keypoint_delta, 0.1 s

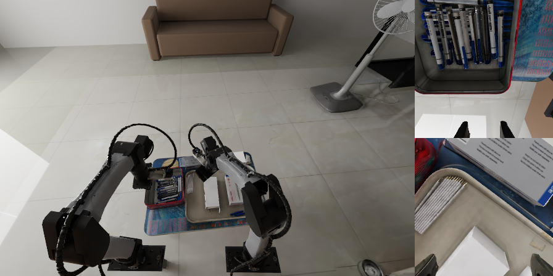R 0 730 398, -22 94 24, 72 -1 69, 86. L -247 662 297, 0 100 -1, 16 -1 -99, 30. Camera 824, 0 76 64, 100 -1 0

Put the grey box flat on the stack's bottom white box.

R500496531505499461463501505 L500500500501500495499500504
